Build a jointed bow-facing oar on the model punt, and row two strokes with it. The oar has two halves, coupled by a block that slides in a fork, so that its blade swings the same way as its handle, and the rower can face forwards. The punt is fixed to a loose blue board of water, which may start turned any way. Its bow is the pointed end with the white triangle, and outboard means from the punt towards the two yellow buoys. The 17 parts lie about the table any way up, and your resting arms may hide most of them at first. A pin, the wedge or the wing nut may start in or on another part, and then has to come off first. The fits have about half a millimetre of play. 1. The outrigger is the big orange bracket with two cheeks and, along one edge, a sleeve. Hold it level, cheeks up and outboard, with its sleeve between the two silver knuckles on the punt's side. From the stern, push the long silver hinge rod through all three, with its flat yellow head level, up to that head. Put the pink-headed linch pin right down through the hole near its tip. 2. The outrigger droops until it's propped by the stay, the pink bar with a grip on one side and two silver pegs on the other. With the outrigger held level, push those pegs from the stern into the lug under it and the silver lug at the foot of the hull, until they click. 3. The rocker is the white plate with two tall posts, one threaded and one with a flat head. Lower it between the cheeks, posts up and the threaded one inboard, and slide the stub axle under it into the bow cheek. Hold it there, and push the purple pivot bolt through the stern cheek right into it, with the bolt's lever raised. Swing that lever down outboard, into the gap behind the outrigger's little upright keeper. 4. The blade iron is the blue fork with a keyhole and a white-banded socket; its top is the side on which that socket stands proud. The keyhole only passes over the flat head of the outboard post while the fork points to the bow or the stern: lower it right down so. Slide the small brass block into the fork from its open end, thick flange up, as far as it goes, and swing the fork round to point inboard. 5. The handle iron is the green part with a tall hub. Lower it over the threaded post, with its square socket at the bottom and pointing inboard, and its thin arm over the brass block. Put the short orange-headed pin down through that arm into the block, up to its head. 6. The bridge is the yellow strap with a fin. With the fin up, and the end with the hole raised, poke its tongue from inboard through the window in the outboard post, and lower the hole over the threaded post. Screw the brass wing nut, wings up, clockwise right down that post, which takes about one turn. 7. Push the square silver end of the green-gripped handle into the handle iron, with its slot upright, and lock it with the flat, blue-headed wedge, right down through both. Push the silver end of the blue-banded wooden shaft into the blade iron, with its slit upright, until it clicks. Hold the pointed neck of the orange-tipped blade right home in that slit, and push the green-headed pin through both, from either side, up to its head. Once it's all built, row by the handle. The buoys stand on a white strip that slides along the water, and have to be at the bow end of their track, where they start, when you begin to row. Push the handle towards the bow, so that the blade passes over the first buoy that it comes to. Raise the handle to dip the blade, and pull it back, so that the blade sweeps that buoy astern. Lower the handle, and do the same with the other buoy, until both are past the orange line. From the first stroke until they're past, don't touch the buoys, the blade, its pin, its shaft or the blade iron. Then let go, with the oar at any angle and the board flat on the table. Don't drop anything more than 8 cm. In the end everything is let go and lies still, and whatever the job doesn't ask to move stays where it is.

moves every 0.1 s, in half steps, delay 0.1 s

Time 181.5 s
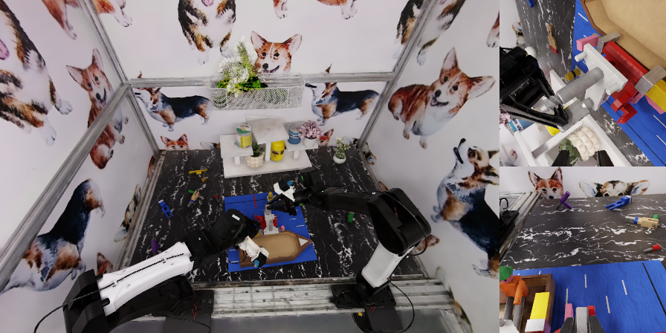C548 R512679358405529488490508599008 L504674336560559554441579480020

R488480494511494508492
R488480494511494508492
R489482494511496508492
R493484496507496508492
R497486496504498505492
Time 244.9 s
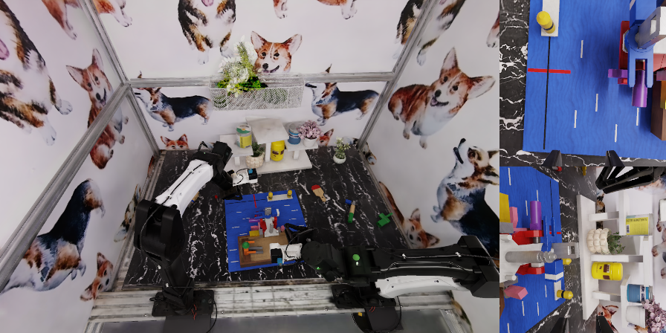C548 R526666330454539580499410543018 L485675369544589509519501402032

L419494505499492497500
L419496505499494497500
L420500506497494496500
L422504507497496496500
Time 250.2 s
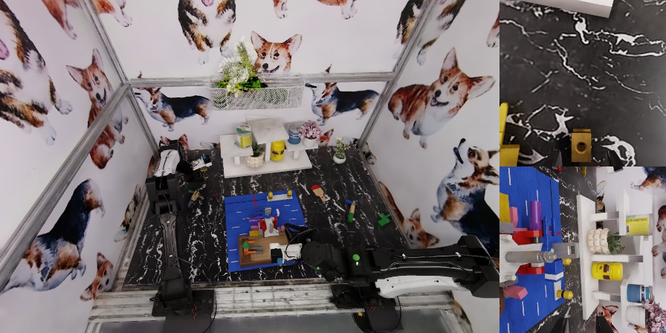C548 R526666330454539580499410543018 L439709418547586518535501406032

L508528502
L507528504
L504524502
L500520500
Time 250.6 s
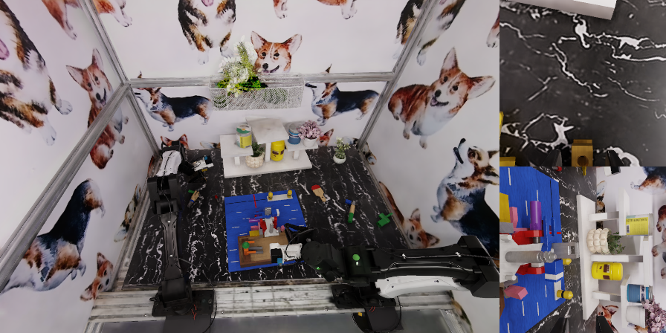C548 R526666330454539580499410543018 L440712419547586518534501406032

L496514498
L496512498
L497512496
L497512496
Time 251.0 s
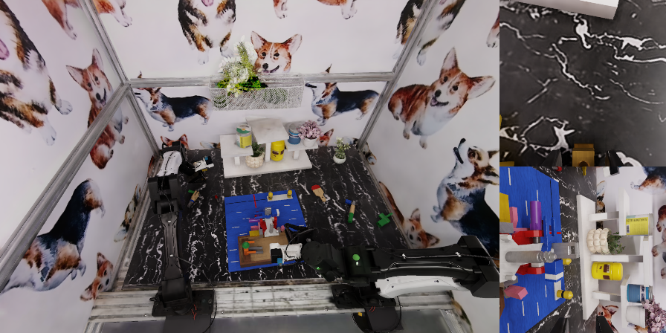C548 R526666330454539580499410543018 L440712419547586518534501406032

L497510496
L497504501
hold
hold
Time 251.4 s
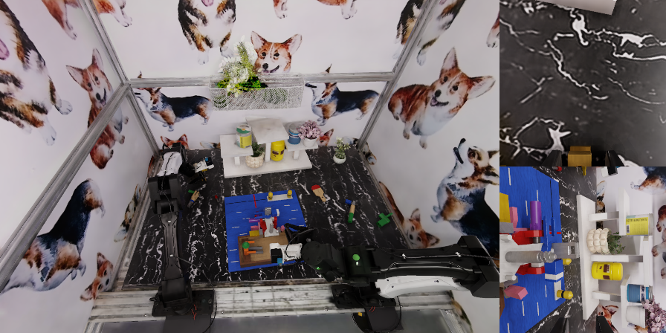C548 R526666330454539580499410543018 L440713419547586518534500406032

hold
hold
hold
hold
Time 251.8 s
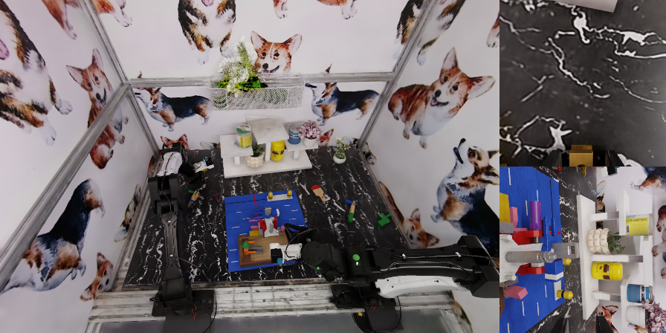C548 R526666330454539580499410543018 L440714419547587518535501406032

L500498500500500500469
L500498500500500500469
L500498500500500500487
L500498500500500500487
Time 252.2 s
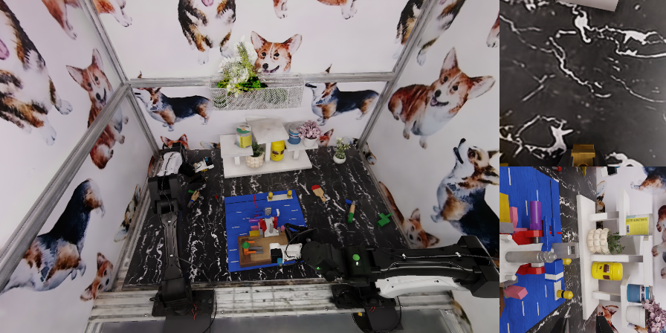C548 R526666330454539580499410543018 L440714419546587518535501406014

L500498500500500500487
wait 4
R500482500492504511500 L500480500
R500462500484506526500 L500462500
R498442499476510537517 L502450501495488493490
R497430501471510546517 L503446499489478487490
R497432505470510548509 L509452491479466480490
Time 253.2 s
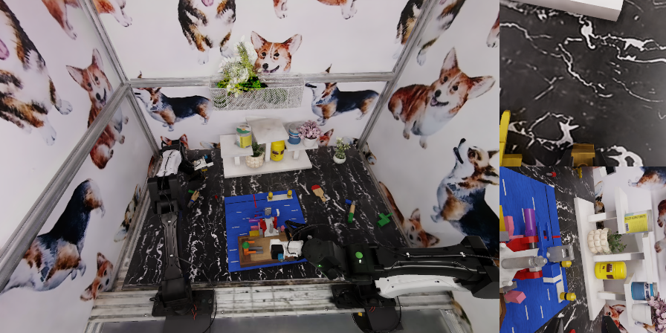C548 R525659330452539579513414550034 L440708420546587520538501408014

R498440508469510547500 L516458486473462474490
R495446513468510544500 L524462483469458473490
R491446518467508546500 L528458485470456471490
R486452527467508546500 L529460484468456470490
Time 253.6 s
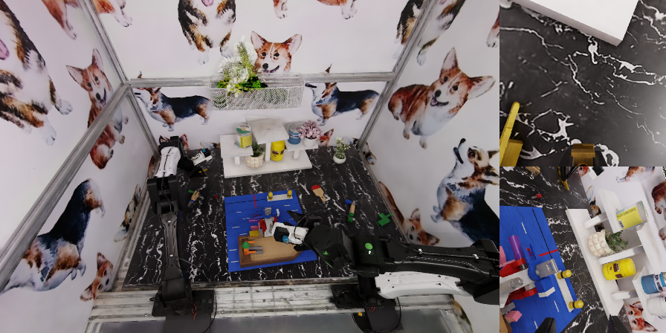C548 R525650334449538577535427559034 L441703419550585518554486417014

R479460532467506546500 L528452485470456471490
R474472536467504546500 L528446485470456471490
R470474541468502549500 L530438486473456470490
R466474543470502552500 L530430486473458470490
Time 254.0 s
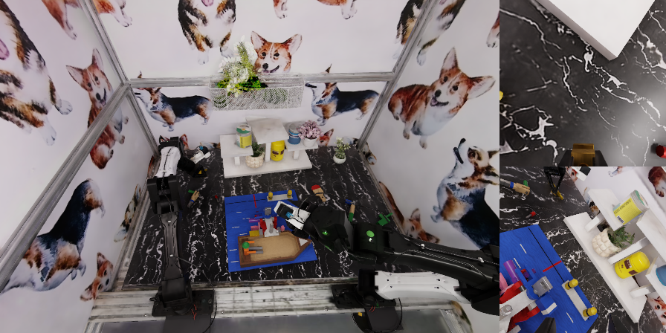C548 R524647341447540575552445566034 L444702417555582515568466435014

R461468545471500555500 L530422486473458470490
R458468546472500558500 L531414489474460473490
R457466547473500560500 L532410490474460473490
R457466547473500560500 L534406491475460474490
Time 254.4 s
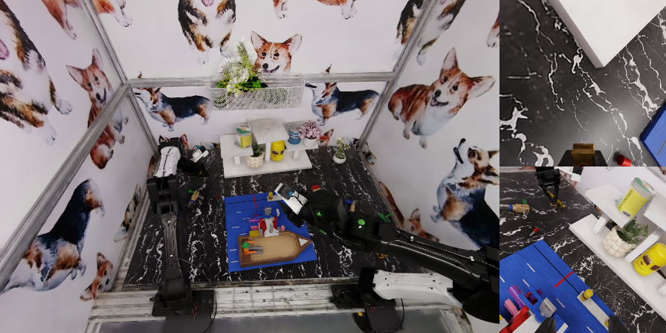C548 R522647350443540572565468569034 L447699415561578513575448458014

R456464549476500559500 L535408489474462473490
R457460552476500559500 L533408488474462473490
R459458553476500559500 L532412485471462474490
R461458554476500559500 L532414485470464475490
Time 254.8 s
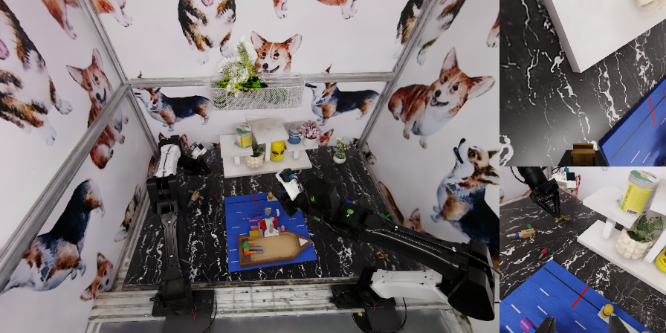C548 R518648360439537570573494568034 L451693414566574513575436483014

R461458554476500559500 L532412485470464475490
R460460556476500559500 L534414486468466474490
R460460556477500558500 L533412484468466474490
R460462558477498558500 L535412485468466474490
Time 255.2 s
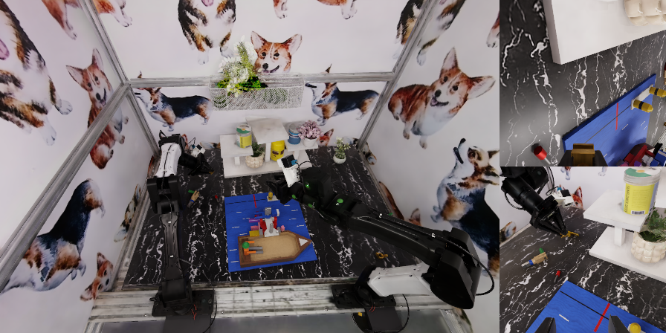C548 R514648369434532568575522563034 L455688412571570511569428509014

R462464559477498558500 L535420480466466475490
R465472558477498558500 L535422480464468474490
R466478557477496558500 L536422478463468476490
R467490550477496556500 L537426477461470475490
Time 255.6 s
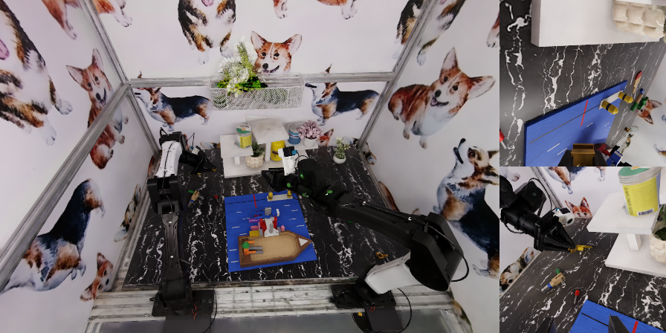C548 R511650379429526566569548555034 L459683410575565509559427534014

R468498549477496556500 L539426477461470475490
R472508537477494556500 L540426476460470477490
R475518530477494556500 L541428474460472477490
R484530517477494556500 L539434473459472479490
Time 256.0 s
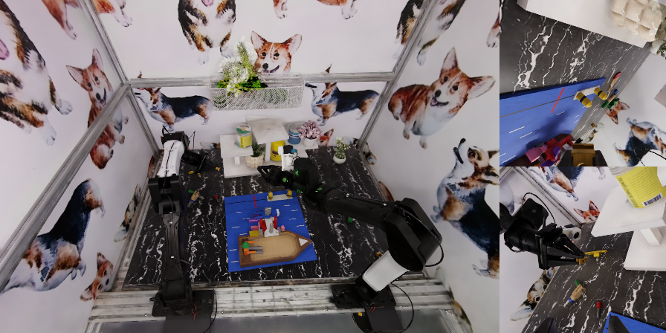C548 R507655387425518564555570545034 L464679408579560507546432557014

R490546506475494552500 L539438473457472478490
R490550502475492552500 L541442474457474478490
R488546501475492552500 L542444477459474479490
R487540502478490551500 L541448478459474479490
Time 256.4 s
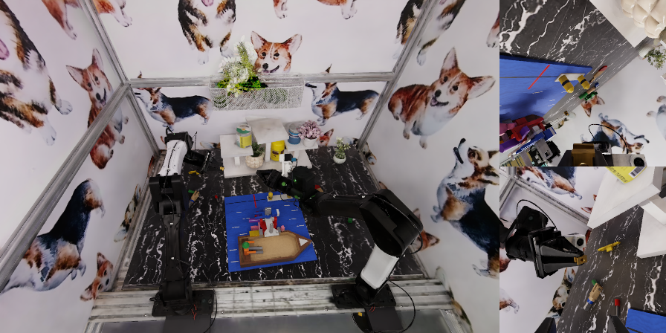C548 R506668388422512561538587532034 L469677405583555504533446577014

R485536503478490550500 L541450478458476480490
R471522512478490550500 L540452480458476480490
R458512521477488549500 L540454480458476480490
R464492517487490538500 L543458475456478481490
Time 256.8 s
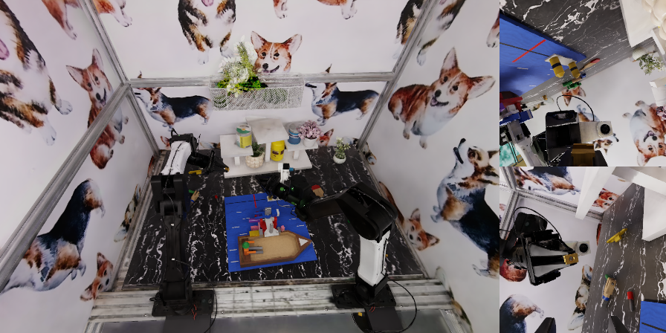C548 R503679391419505559519597517034 L475677402586551500520465592014

R477472510498492526500 L543456478456478481490
R491464500505494516500 L553460476470484484490
R492472498506496510500 L559464474484490487490
R494478499505496507500 L559464477496494491490
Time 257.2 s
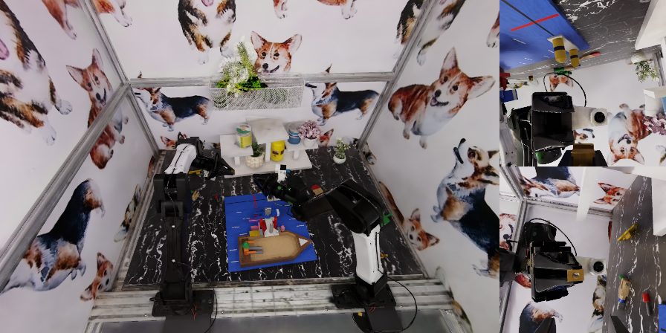C548 R501678392418500558510599514034 L482678398588547497511486598014

R494480499506496505500 L552460487505494491490
R494484499505496503500 L534460495506494492490
R496492498 L525464500508496493490
L521466502508498493490
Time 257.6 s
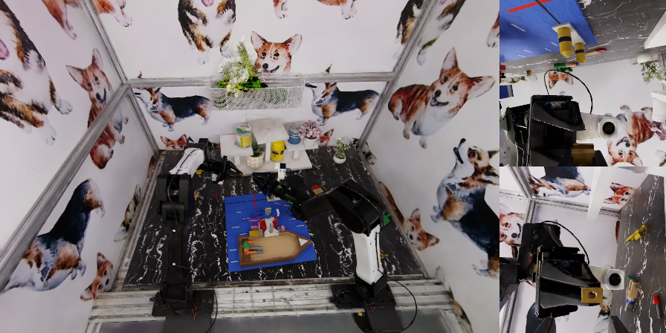C548 R500675392417497556507598516034 L490678396589546497510487599014

L520470497506498492490
L519470494505498494490
L523468491505500494490
L523466491508500493490
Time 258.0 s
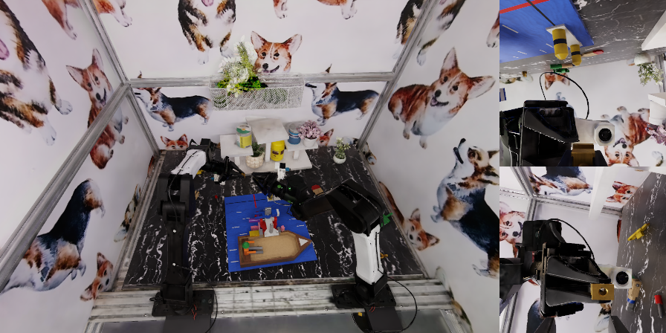C548 R500675392417497556507598516034 L492680396589546498509488599014

L520466492510500494490
L513466493507500495490
L509462496509500496490
L505460496507500495490
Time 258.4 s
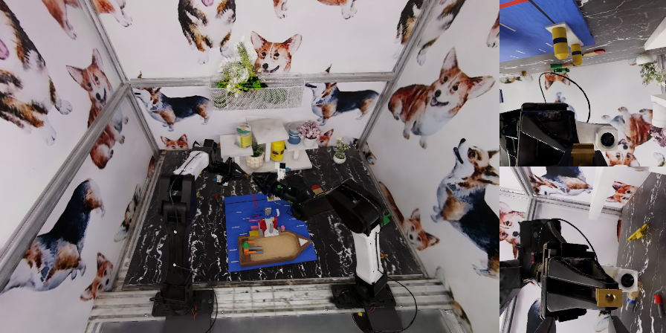C548 R500675392417497556507598516034 L494680396589545498509488599014

L503462495507500495490
L501462494507500495490
L501462494509500496490
L501466494507500495490
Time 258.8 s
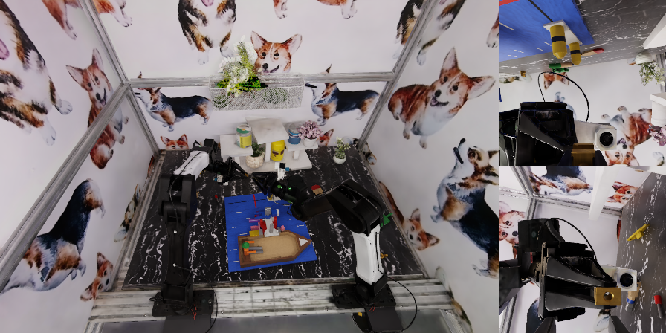C548 R500675392417497556507598517034 L494678396589545499508486599014

L503476495505500496490
L501492498
L501504498
L500508500
